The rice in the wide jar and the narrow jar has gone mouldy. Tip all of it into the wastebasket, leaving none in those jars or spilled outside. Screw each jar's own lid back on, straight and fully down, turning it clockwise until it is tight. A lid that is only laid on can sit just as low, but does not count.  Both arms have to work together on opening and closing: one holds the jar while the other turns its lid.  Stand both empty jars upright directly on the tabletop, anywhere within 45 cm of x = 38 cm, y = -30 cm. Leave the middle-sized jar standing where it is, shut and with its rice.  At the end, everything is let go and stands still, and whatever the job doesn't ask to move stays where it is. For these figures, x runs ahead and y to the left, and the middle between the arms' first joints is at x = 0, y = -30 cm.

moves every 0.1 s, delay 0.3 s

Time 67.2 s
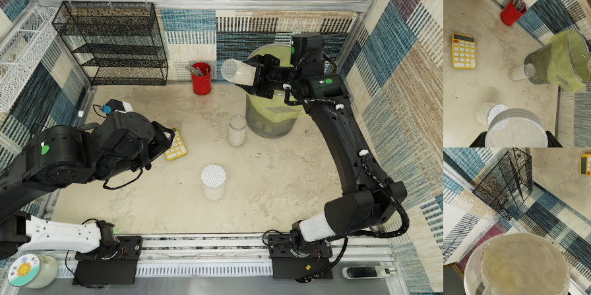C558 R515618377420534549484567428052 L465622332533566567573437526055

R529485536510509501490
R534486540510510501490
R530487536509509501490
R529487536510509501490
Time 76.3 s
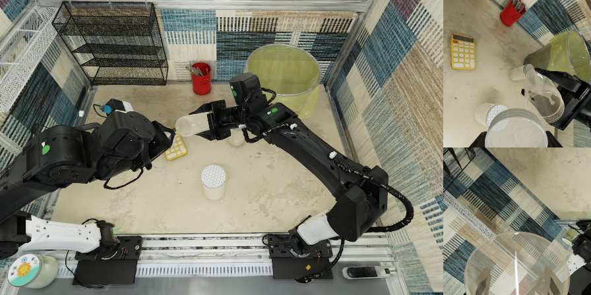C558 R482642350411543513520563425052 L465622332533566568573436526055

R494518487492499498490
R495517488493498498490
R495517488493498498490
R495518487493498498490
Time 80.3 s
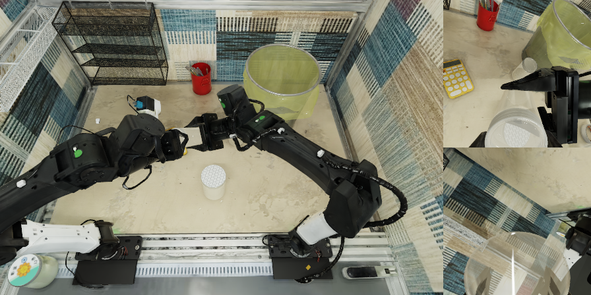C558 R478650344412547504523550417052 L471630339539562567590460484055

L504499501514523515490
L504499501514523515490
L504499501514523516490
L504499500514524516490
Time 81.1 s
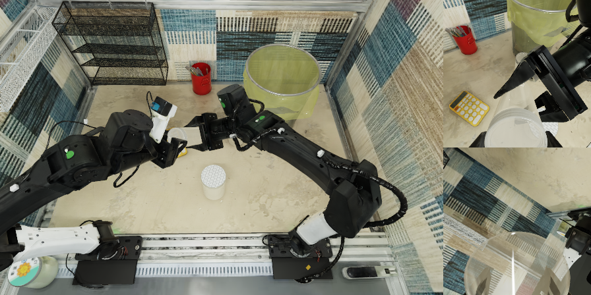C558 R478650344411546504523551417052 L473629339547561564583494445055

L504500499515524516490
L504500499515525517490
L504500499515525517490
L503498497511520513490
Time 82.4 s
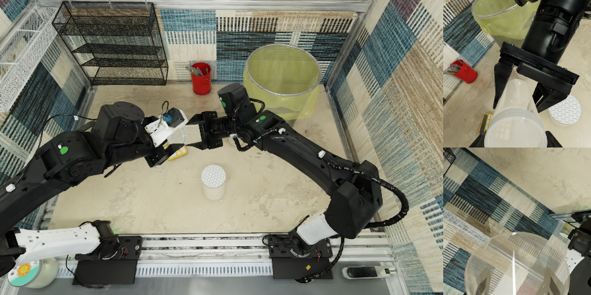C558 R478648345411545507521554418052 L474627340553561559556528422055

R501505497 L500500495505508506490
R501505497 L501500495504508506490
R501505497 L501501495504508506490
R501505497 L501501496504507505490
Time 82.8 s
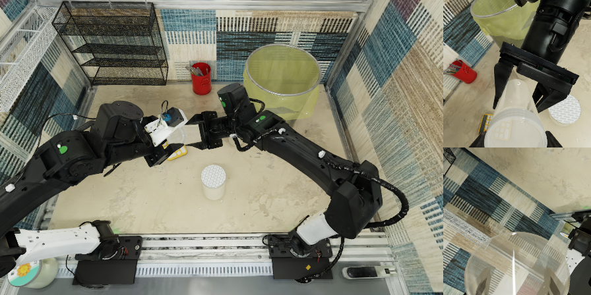C558 R477648345411545507520554418052 L474627340553561559555528421055

R502506497498499498490 L501502496503506505490
R502506497498499498490 L501502496503506505490
R502506497498499498490 L501502496502505504490
R502506497498499498490 L500502496502504503490
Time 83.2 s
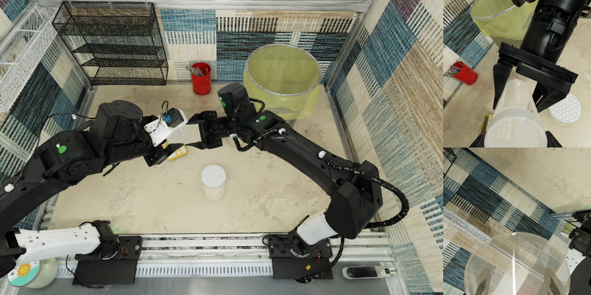C558 R477648345411544507520554418052 L474627340554561559553530421055

R501506498 L500502497501503502490
R501505499 L500501498501502502490
R501504500
R501503501
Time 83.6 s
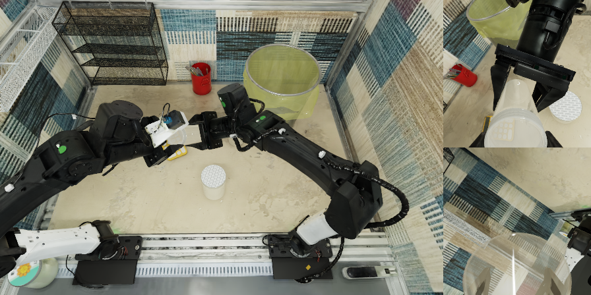C558 R477648344411545506521553418053 L474627339554561558550532420055

R500503502
R500502503
R500502503
R500502503
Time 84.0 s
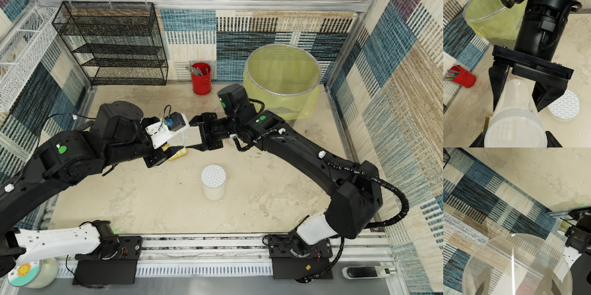C558 R478649343411545504522552417053 L475627339555562557548533419055

R500502503 L498499501
R500502503 L498500501
R500502503 L498500501
R500501503 L498500501
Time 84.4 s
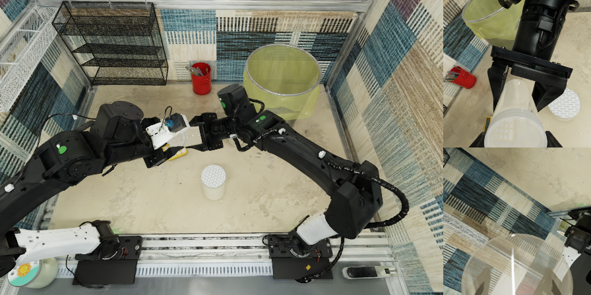C558 R478649343411546504523552417053 L475627338555562557547534418055

R500501503 L499500502
R500501503 L499500502
R500501503 L499499502
R500501503500501500540 L499499502
R500501503500501500540
R499499503501501501534 L499498503499497497490
R495481508507501506500 L503496507497493493490
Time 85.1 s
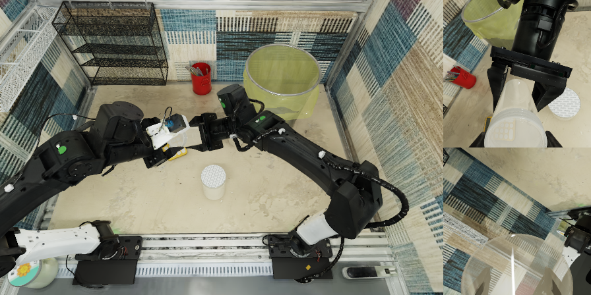C558 R478650343412547503524550417059 L475628338554562556544536418055

R493472510510501509500 L505497509497492492490
R493472510510501509500 L506497508497493492490
R493473509510501509500 L505497508497493492490
R494475508509501508500 L504499506497494494490
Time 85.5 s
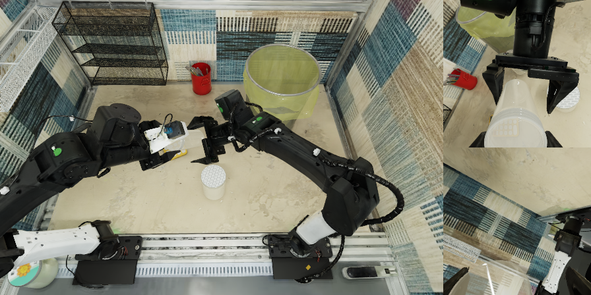C558 R480656341415553499527542413093 L473628336554563556540539417055

R509472505507501506500 L502500503497495496490
R523472503504501504500 L500501502497496497490
R529476501 L500501500498498499490
R534480497500500500500 L499501500
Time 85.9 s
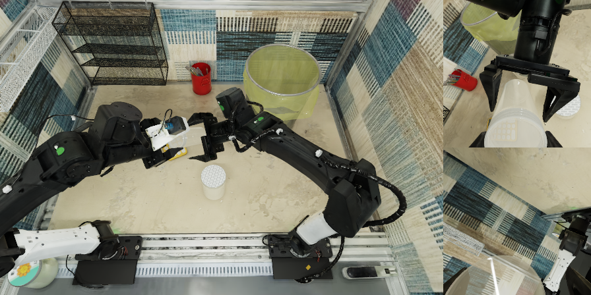C558 R479651343412548503524549416093 L475627338555561557545535418055

R536487494499499499500
R536491495498499498500
R538493499498501498500 L499510503496498502490
R537494502499503498500 L499520506491496504490
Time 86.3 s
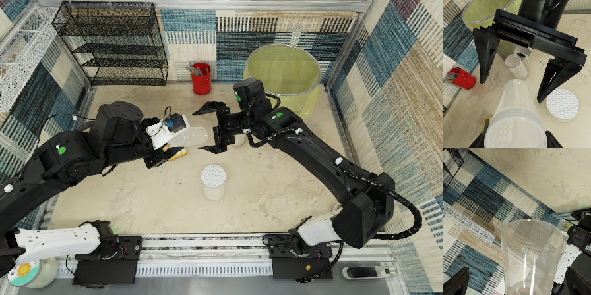C558 R489642346411545510518555418093 L475627338555561557547533418055

R539496505500504499500 L498528509487494506490
R527499501 L497524507489495505490
R513501497 L495527507486493506490
R502504493497497499500 L495529508483492506490
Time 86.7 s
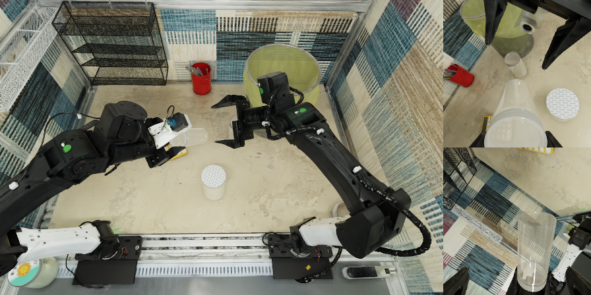C558 R502638349413545518512556418093 L476631341551566555549530418055

R498504493497497500500 L495537511479489507490
R498503494497497500500 L495540512478488508490
R498503494497497500500 L495538509478487507490
R498503494497497500500 L495536509478487507490
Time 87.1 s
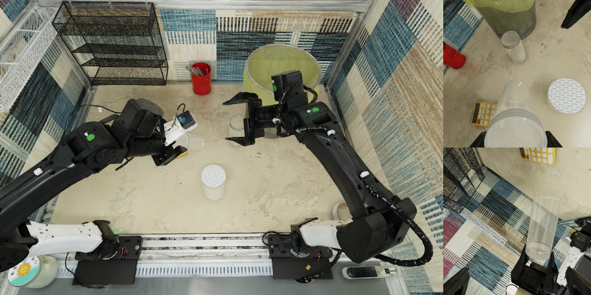C558 R506638350413546521511557419093 L475641345542576550554523419055

R498502495498498500500 L495535507478486507490
R498502497 L495536506478485507490
R499501499 L495536503479485507490
R499501499 L494533501480486507490
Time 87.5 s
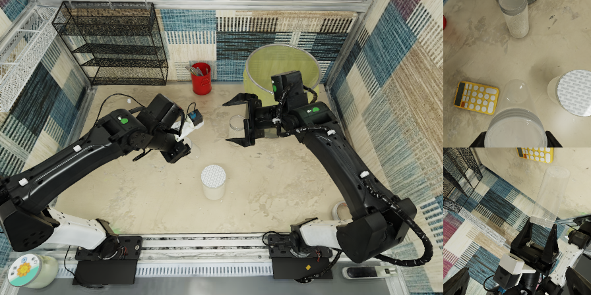C558 R506638349413546519512556418093 L475657352526590535564511424055

L494523499484489506490
L495518497488491504490
L495514495491493503490
L495513495492495503490
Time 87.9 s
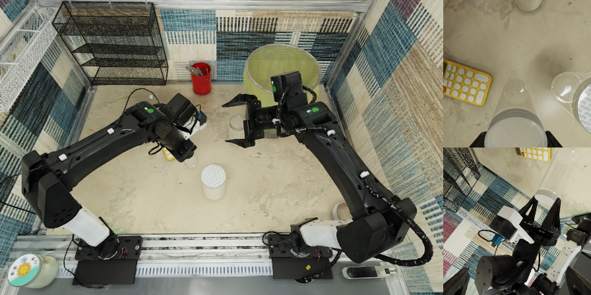C558 R506638348413546518512555418093 L474670355514597521574503433055

L495514495492496503490
L495514495493497503490
L495512494494498502490
L495512494495499502490
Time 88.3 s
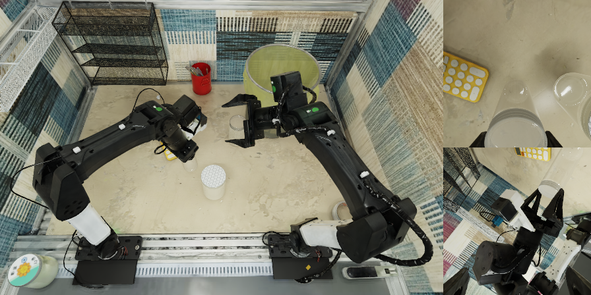C558 R506638348413546518513555418093 L474674356511598517578502437055

L495514494495499502490
L495514494495500502490
L495512495495500502490
L495509495495500501490
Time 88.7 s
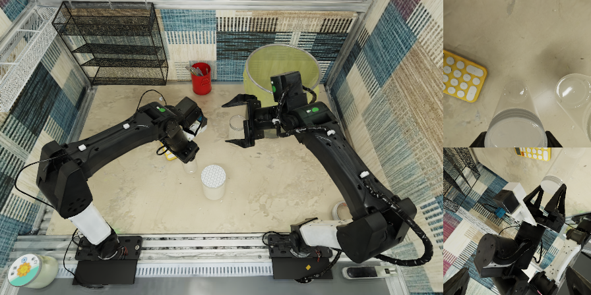C558 R506638348413546518513555418093 L474677356510598516579501439055

L495507495496500501490
L495506494496500502490
L495505493496500502490
L495504493496500502490
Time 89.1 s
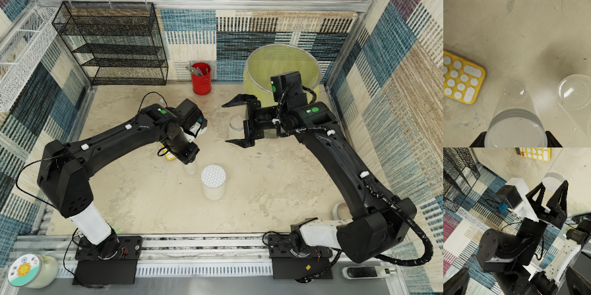C558 R506638348413546518513555418093 L474679356511598515579501439055

L495504493496500502490
L495504494496500502490
L496503495497500502490
L497502497
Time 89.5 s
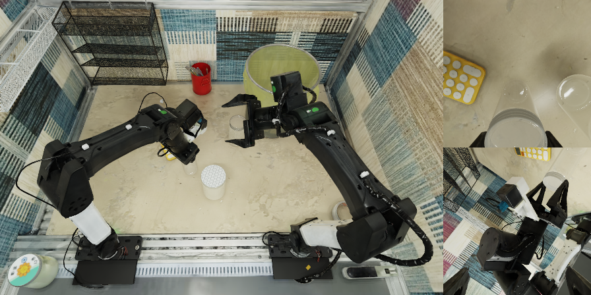C558 R506638348413546518513555418093 L474679356510598514579501439055

L499501498
hold
hold
hold
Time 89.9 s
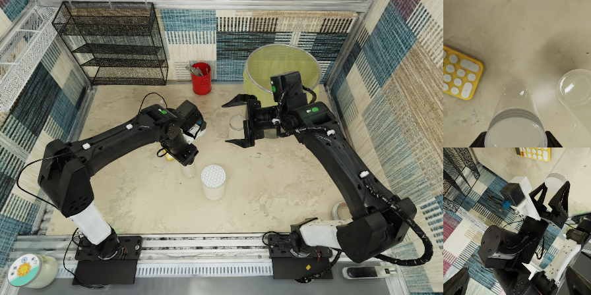C558 R506638348413546518513555418093 L473680354509599512579500439055

L500500501500500499540
L500500501500500499540
L500500501500500500532
hold
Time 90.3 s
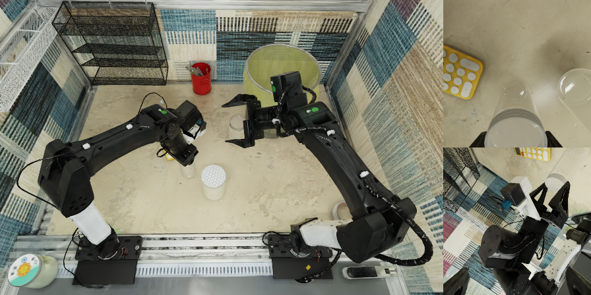C558 R506638348413546518513555418093 L473680354509599511579500439061

hold
hold
hold
L496485495
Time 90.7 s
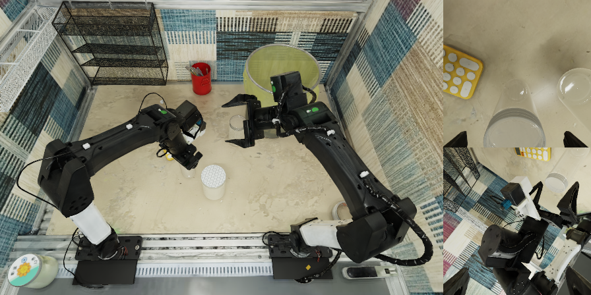C558 R506638348413546518513556418093 L473680354509599511579500439093

L491471489
L482463479
L476456471503501498500
L480464476503501498500
L486479483
L493495491
L497501495
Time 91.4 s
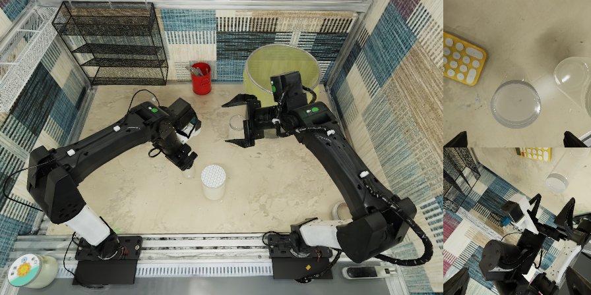C558 R506638348413546518512556418093 L467670348510599512579500439093

L498500497
L498500497
L498500497
L499500498
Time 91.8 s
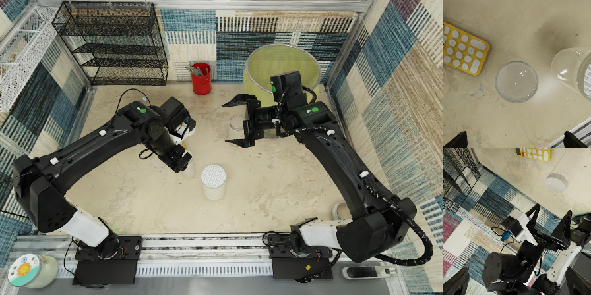C558 R506638348413546518512556418093 L466669347509599512579500439093

hold
hold
hold
hold
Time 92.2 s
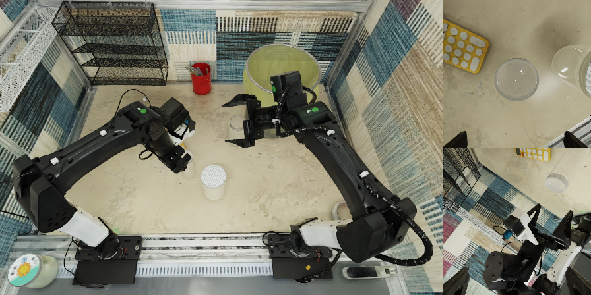C558 R506638348413546518512555418093 L466669346509599511579500439093

hold
hold
hold
hold
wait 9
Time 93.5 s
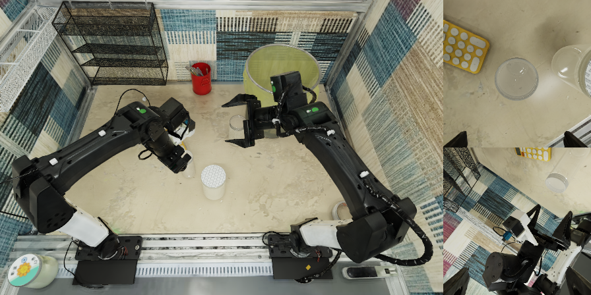C558 R506638348413546518512555418093 L466669346509599511579500439093

hold
hold
hold
hold
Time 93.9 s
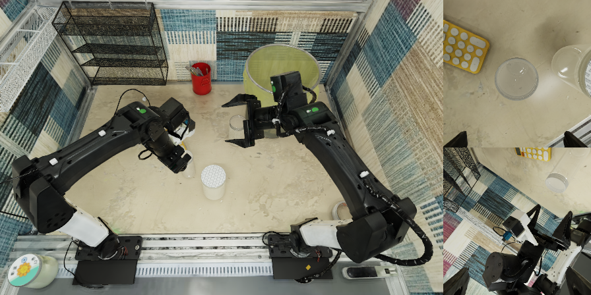C558 R506638348413546518512555418093 L466669346509599511579500439093

done
